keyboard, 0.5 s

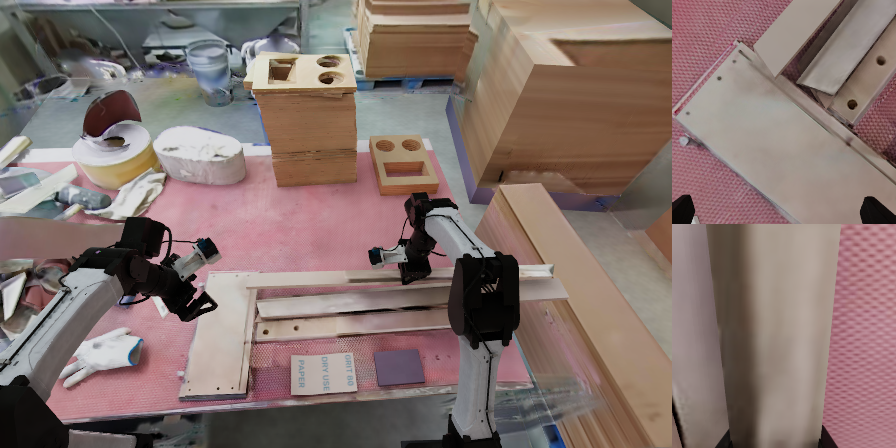R 202 788 500, -13 99 -3, -5 2 100, 40. L -279 692 388, 37 88 31, 67 -2 -75, 95. Camera 858, 2 76 65, 100 -3 0

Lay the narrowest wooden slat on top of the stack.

R> d13 f3 s31 q1 x40 L> x1
